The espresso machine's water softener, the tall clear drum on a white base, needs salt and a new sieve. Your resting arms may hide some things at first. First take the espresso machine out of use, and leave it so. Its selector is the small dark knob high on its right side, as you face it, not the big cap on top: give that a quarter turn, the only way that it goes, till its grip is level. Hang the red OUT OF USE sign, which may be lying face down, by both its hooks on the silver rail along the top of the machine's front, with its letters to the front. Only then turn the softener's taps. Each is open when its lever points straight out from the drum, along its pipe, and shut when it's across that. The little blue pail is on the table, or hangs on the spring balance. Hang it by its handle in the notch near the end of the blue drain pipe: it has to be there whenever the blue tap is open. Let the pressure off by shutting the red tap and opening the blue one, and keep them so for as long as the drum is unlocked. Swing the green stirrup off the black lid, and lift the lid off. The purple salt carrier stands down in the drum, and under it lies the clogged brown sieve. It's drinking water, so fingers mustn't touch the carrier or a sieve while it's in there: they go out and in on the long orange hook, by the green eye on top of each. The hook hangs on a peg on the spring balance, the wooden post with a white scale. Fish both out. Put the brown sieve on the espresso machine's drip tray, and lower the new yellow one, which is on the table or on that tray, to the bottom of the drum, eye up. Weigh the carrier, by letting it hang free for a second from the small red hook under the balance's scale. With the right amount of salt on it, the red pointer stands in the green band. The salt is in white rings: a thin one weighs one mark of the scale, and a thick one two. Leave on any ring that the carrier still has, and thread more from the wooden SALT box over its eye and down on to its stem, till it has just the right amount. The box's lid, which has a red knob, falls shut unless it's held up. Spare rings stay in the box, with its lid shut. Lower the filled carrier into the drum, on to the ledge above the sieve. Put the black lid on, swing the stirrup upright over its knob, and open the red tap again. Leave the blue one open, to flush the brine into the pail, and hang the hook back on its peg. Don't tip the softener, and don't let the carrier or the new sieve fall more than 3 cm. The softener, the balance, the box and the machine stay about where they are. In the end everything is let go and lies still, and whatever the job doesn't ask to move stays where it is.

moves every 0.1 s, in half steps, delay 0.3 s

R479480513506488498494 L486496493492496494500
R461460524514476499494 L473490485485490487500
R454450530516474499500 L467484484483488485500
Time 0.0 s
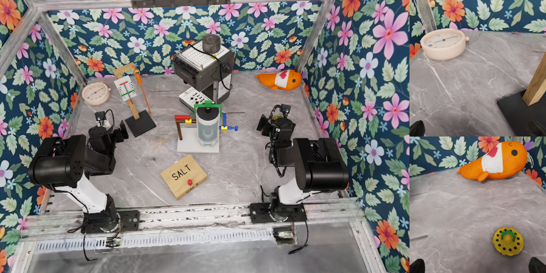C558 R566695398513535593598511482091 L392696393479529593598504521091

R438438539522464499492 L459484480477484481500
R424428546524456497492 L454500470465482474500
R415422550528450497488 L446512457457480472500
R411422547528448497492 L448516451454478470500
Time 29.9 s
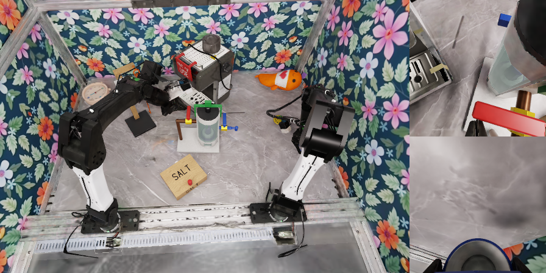C558 R594703366516594470570510571060 L474675395569570518525500403000

R432488529530478548490
R434484537534478548490
R434482539536478548490
R434482539536478548490
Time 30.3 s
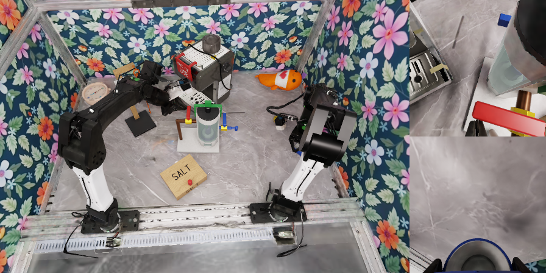C558 R585702367498598478560519578060 L474675395569570518525500403000

R434486539533478550490
R434488539533478550490
R434488539533478550490
R432490537533478552490
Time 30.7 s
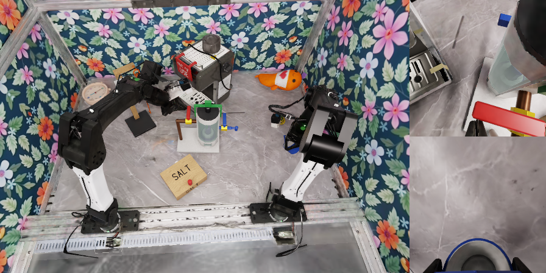C558 R577702370478597487547522585060 L474675395569570518525500403000

R430490536531478552490
R428490538531478554490
R426486538531478554490
R424484536533478554490
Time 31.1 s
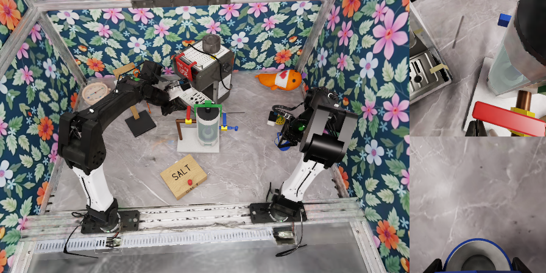C558 R568701374458591495533520592060 L474675395569570518525500403000

R424478534531478554490
R424472534531478554490
R416476534531478554490
R414480534531482552490
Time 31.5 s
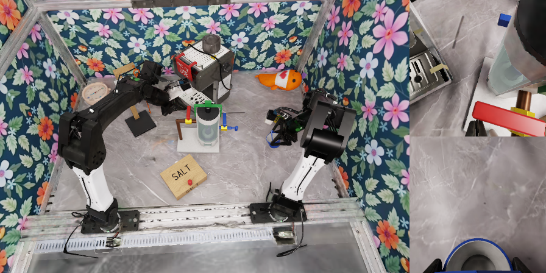C558 R560701377439579499520516597060 L474675395569570518525500403000

R430480530528488542490
R439482525520492531490
R447484519515496523490
R447486517511498519490
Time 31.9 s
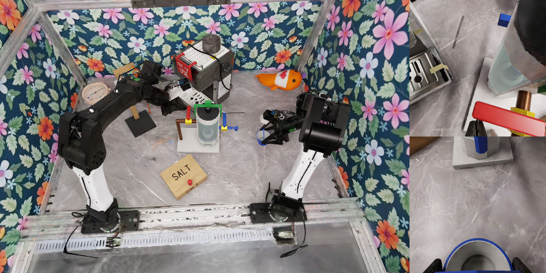C558 R550701380423564499506508599060 L474675395569570518525500403000

R451488513509500516490
R461488516507502514490
R467484516505504512490
R469482516505504510490
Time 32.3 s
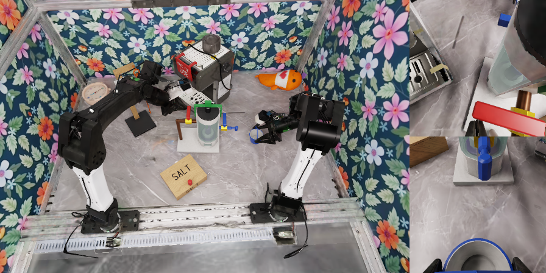C558 R543701381418558499501503600060 L474675395569570518524500403000

R467482514505504510490
R467480512505504510490
R471476515505504510490
R477472515508504508490
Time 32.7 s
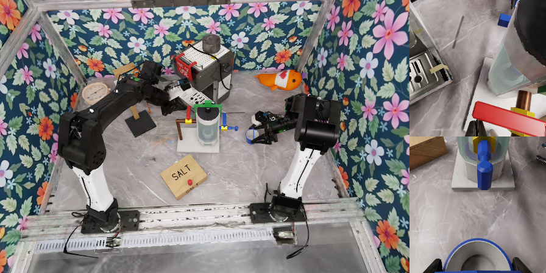C558 R540703381418557499501503600060 L474675395569570518524500403000

R483470515508504508490
R485472513508504508490
R485472511508502508490
R485472511508502508490
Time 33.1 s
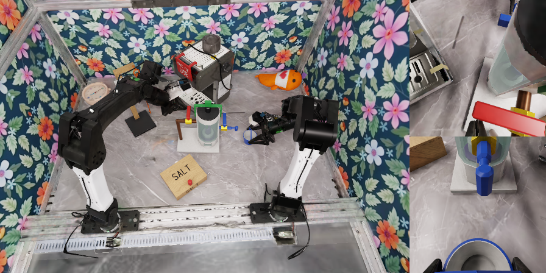C558 R538704381417556499501504600060 L474675395569570518524500403000

R487474509506502508490
R492482508504502506490
R496492504
R498498502
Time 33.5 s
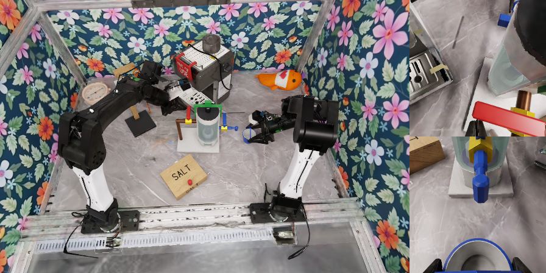C558 R537702382416555501502502600060 L474675395569570518524500403000

hold
hold
hold
hold
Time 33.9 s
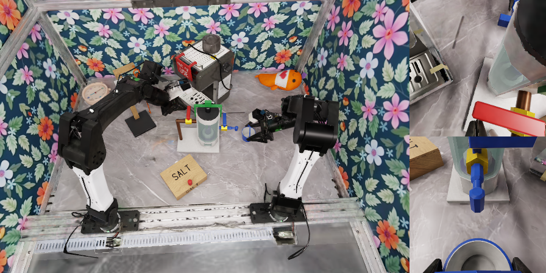C558 R536700383415553502503501600060 L474675395569570518524500403000

R482500501 L480478495500502498500
R464502502 L460456490
R462502502 L457452488500502498500
R464498502 L440436491504490504514
R470492506 L424428492503478510505
R474492505 L422438496503472514500
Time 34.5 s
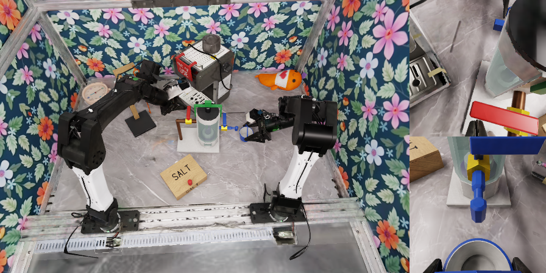C558 R532700382415553501501500600060 L474672395573567515521499402000

R484482505 L428458502507462512500
R496478506 L434486505507450510506
R502484504 L433504511509440511507
R502488504 L437506523514432509506
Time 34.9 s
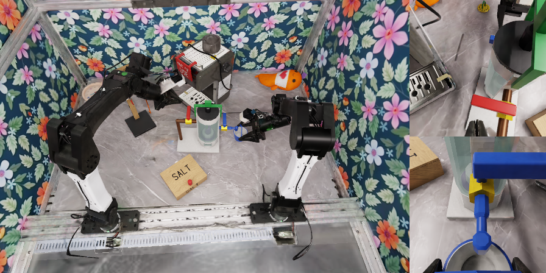C558 R528699382416554501501500600060 L471662394575563518522502402000

R502492504 L438498539520428507505
R502494504 L440492543522426505500
R502494506 L435490547524424503505
R502494506 L429490548524420501500
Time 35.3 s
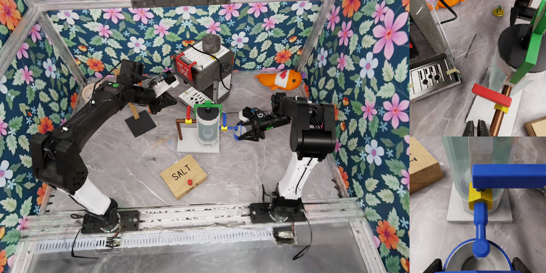C558 R527697382416553502502500600060 L466659391572560535539506408005

R500498502 L425488548524418499500
R500506496500502502490 L423486548526418499500
R488508495 L421482548526416497505
R476508497 L418482546526416497505
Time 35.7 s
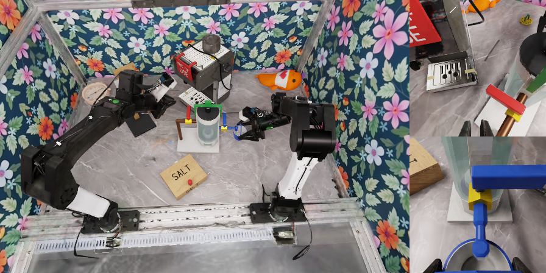C558 R527696382415553502503501600060 L464659392563554556559512420009

R466502502502500500490 L414480544526414495505
R462496508 L410478541528414495500
R471506511 L408484539526412495500
R482520507 L406490537526412497500
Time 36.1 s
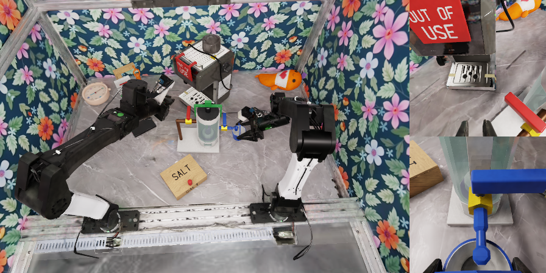C558 R525696382415553502503501600060 L462659394549546574577517439014

R492532504 L404490535526412495505
R496538502 L402494531524412495505
R496532502 L402496527524412495506
R498528500 L401492521524412495500
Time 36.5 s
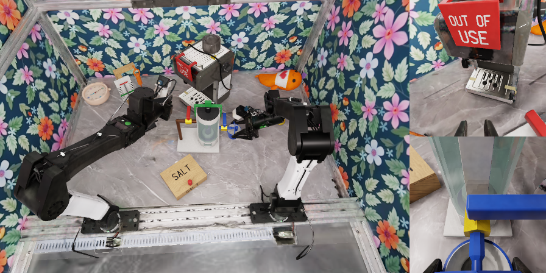C558 R520696383415553502503500600060 L459657397530535589591519462016

R498526498 L403480519526412493500
R498528496 L403470517527412489500
R498526494 L405470513529412489505
R498528494 L405466509531412488505
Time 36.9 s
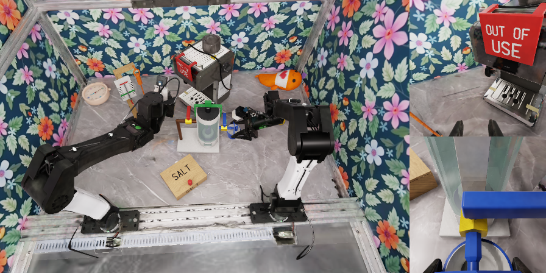C558 R520697384415553504504498600060 L456657401507524597598517489023

R498524494496498500515 L406468505531412490505
R500514498500500500515 L404474501526412491500
R500506500502500500511 L396476505524412491500
L388480506524412493500
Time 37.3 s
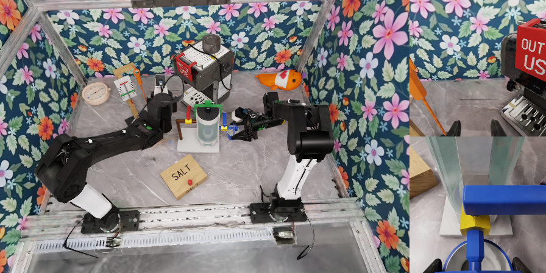C558 R520699383415553503503500600061 L452655404482513598598512517027

R504486508506500500500 L385488524518428495500
R505472512508500502500 L382496538512442499500
R505470514508500502500 L396496531506456500500
R527456511508500500500 L410498527502466502500
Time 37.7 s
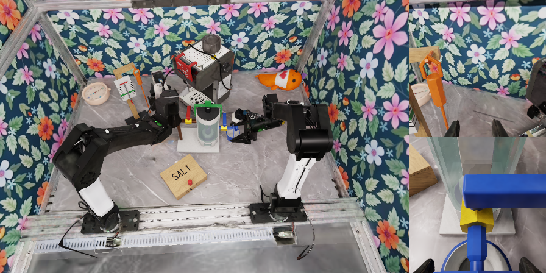C558 R520700383415553503503500600073 L446653409458503591591503542029

R546448508508500500500 L423504524498472504500
R546452504506500500500 L435508517496474504500
R546462492500500500500 L437514515494474506500
R541470482496498498500 L439516509494476506500
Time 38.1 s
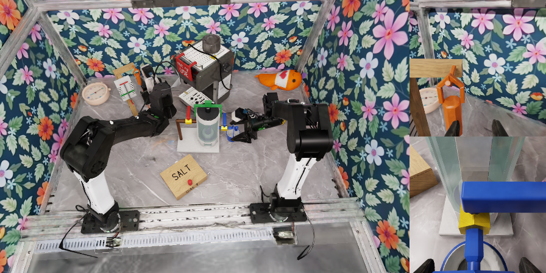C558 R521698384415552503503499600073 L436652416448498585585497552029

R541474480494498498500 L439514509492476506500
R539474486 L444508497492474506500
R533478488 L451504487490470505500
R526482491 L453504480490470505500
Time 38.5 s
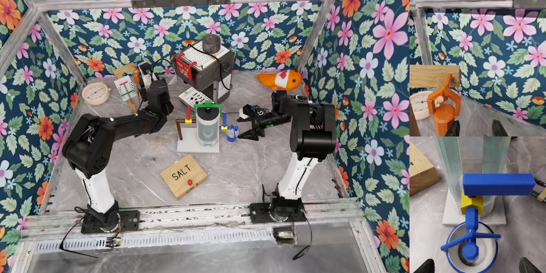C558 R527694384415552504504499600073 L434653420449497586586497551029

R520488493 L455502478490468505500
R514492495 L453498474490468505500
R512496497 L453496476490468505500
R512498499 L455502478492468504500
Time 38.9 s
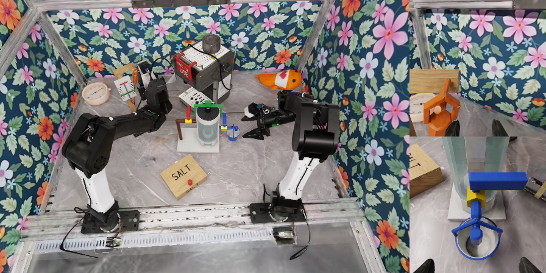C558 R531691383415552503503499600073 L433652421449497586586497551029

R512498499 L453504482494468502500
R512498501 L453506482496470500500
R510498501 L453506482494470502500
R506500498 L453506482494470502500
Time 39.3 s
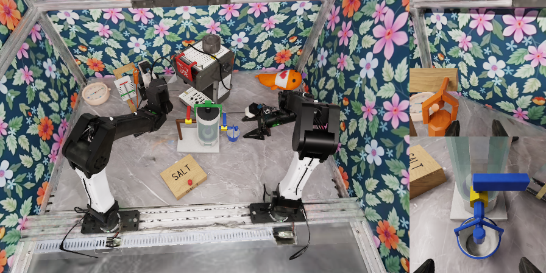C558 R531691382414552502503500600073 L433652421449498586586498551029

R504504498 L453506482494470502500
R502504498 L453506482494470502500
L453506482494470502500
L455506482494470502500
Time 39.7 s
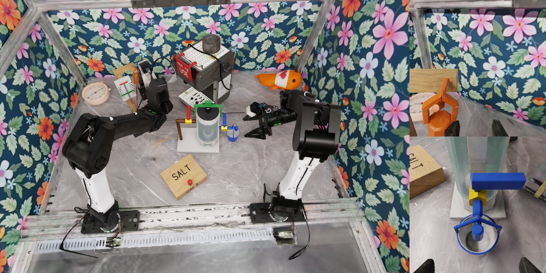C558 R532690383415552502503500600073 L433652421449498586586498551029

L461506482496474502500
L467506484498478502500
L473504487498482500500
L478504491498486500500
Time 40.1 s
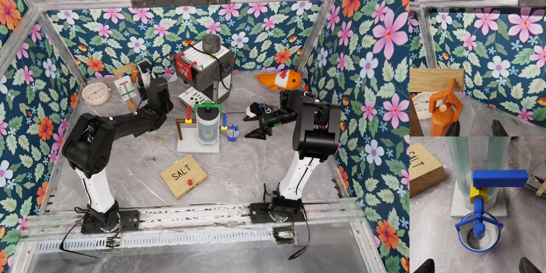C558 R533691382415553502503501600073 L432652420445499584584499555029

L486504495498492500500
hold
hold
L506500502
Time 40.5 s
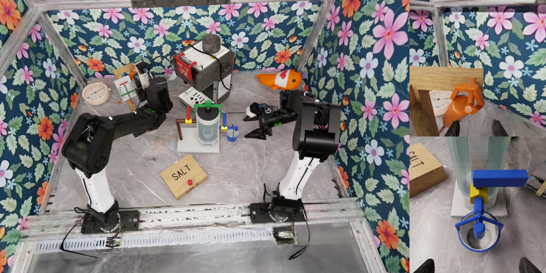C558 R533691382415553502503501600073 L428653418438499579579500562029

L506500502
L506500502
L506500502
L506500502
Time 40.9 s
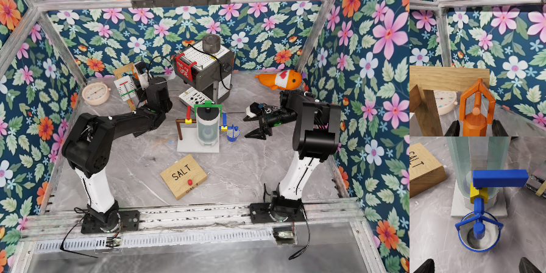C558 R533691382415553502503501600073 L427653418437499578578500563029

L504500500
hold
hold
hold
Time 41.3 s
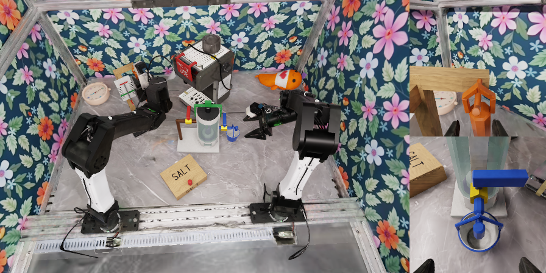C558 R533691382415553502503501600073 L427653418437499578578500563029

hold
hold
hold
hold
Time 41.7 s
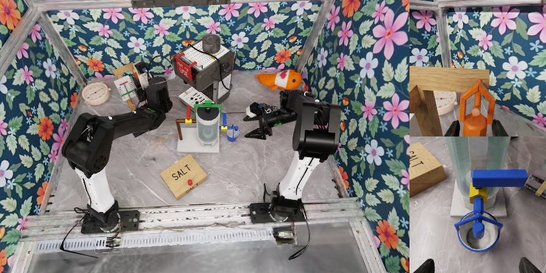C558 R533691382415553502503500600073 L427653418437499578578500563029

hold
hold
hold
hold
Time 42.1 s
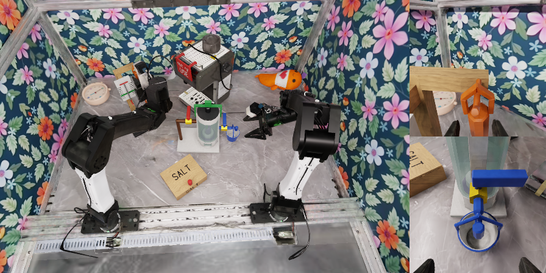C558 R533691383415553502503500600073 L427653418437499578578500563029

hold
hold
hold
hold
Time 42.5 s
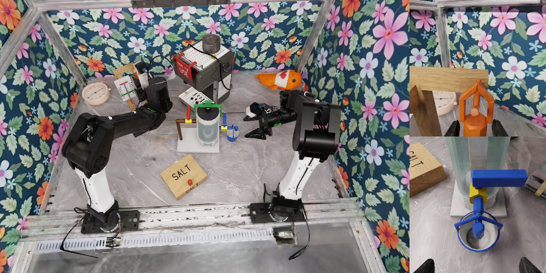C558 R533691383415553502503500600073 L427653418437499578578500563029

hold
hold
hold
hold
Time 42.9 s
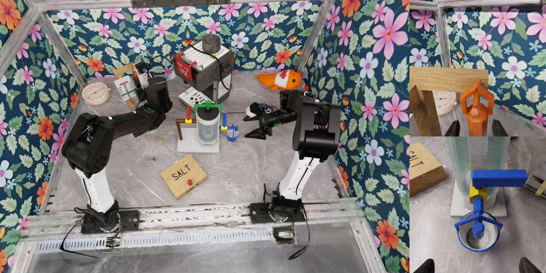C558 R533691383415553502503500600073 L427653418437499578578500563029

hold
hold
hold
hold
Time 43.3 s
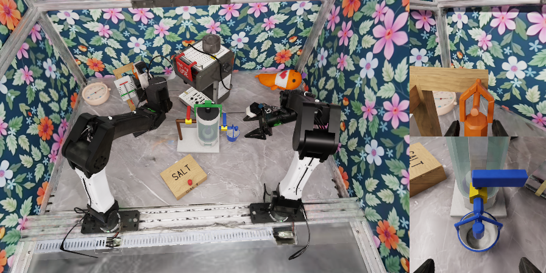C558 R533691383415553502503500600073 L427653418437499578578500563029

hold
hold
hold
hold
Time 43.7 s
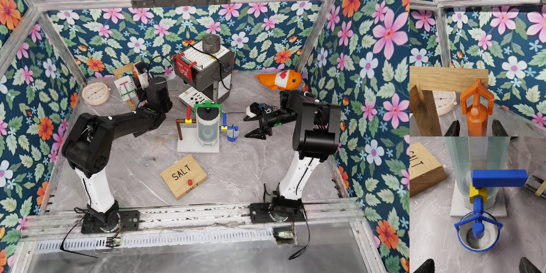C558 R533691383415553502503500600073 L427653418437499578578500563029

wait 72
R492492500492510496500 L491500514502504500500
R486486499482518493500 L481500525502506500500
R485472509477530489500 L485496515502504500500
R485464521475534485500 L492494504500500502500
R488466529471540482500 L506490494
R492468534469542480500 L509484490498498502500
R494468530465544480500 L508492494
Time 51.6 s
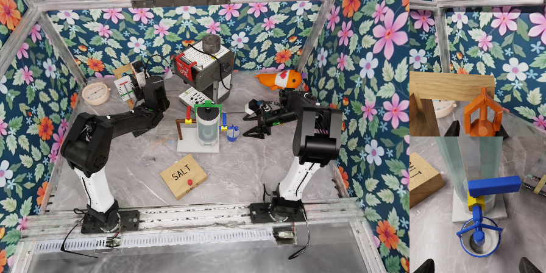C558 R531687382416554506512508599073 L425653420438499578578499562029

R495466528465544478500 L508500500
R497468524463544478500 L506504504
R497470524463546478500 L506504504
R499482524461546478500 L506504504
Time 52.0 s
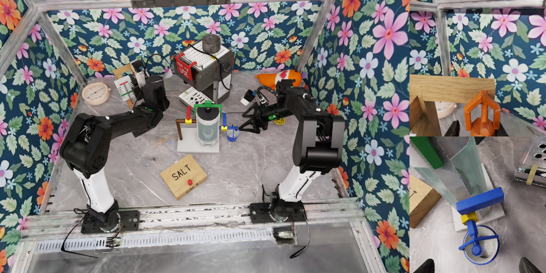C558 R528682384421561510531524592073 L425651419438499578578499562029

R499492524461546478500 L506502504
R499494526463546476500 L506504504
R499496528463546476500 L506502504
R498500530463546476500 L506502504
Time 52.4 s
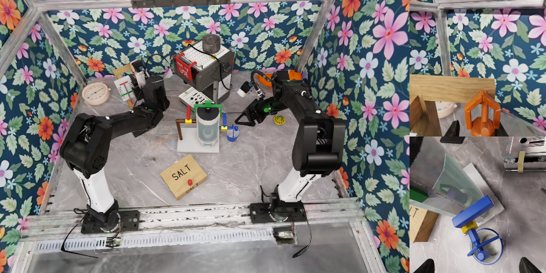C558 R526678386429569512550538578073 L425651419438499578578499562029

R498506530463548476500 L506504504
R501512528461548476500 L504508504
R501512528463548474500 L502510504
R501512528465546474500 L502508502
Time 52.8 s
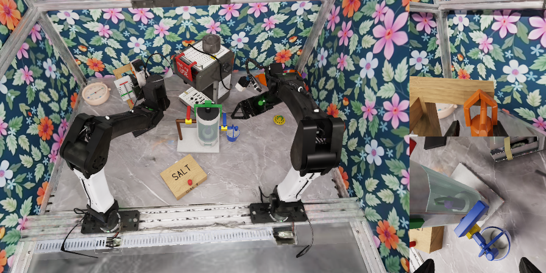C558 R524675387436576511565546560073 L426651419437499578578499563029

R499512528465546474500
R497514526465546476500
R495516526465546476500
R480528529473540479500
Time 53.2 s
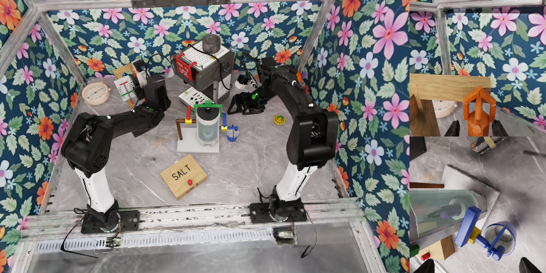C558 R522675390446584507581550532073 L426652419437499578578500563029

R466538536481536481500
R472556529489524483500
R487564527497516486500
R501562528503510488500
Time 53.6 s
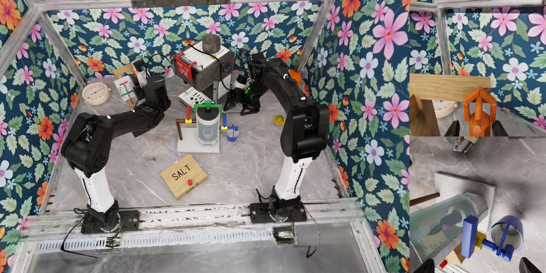C558 R519677392453588501588547507073 L426652419437499578578500563029

R505562526507506490500
R503546528508502492500
R503532528510502493500
R500520530510500493500
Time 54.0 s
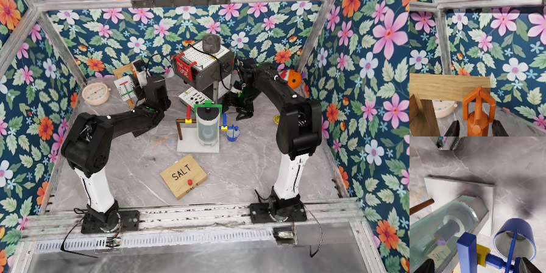C558 R516684391456590497590544496073 L426652419437499578578500563029

R503518526508500492500
R503518522506500492500
R503518522506500492500
R505508514506498494500
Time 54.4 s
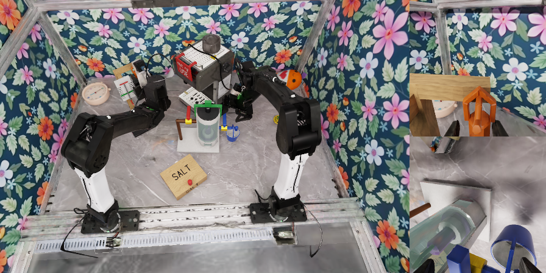C558 R516687392456590499590544496073 L426652419437499578578500563029

R506492506504498498500
R516488501
R524488501
R532488500
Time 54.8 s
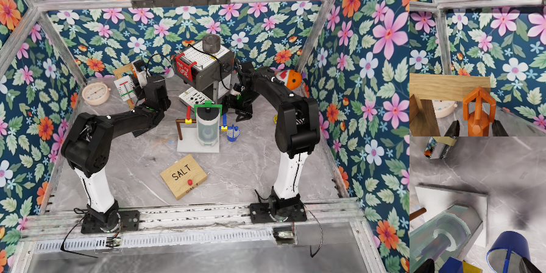C558 R517689394458591500591542496073 L426652419437499578578500563029

R538488500
R538488496
R542488494
R549488491
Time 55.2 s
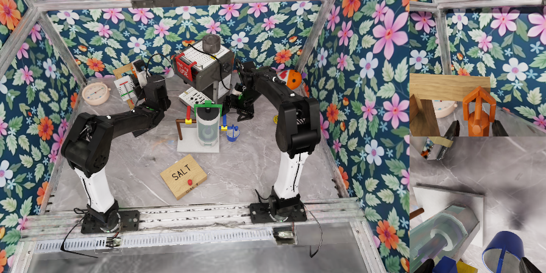C558 R518689394458591500591542496073 L426652419437499578578500563029

R553490487
R551490481
R551490475
R550490471
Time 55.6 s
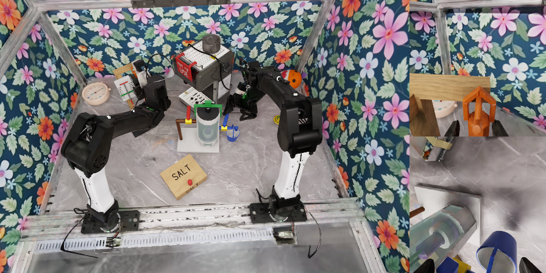C558 R521689395456590500590544497073 L426652419437499578578500563029

R546492466502498494500
R542492466504498496500
R538492466504498496500
R529492473
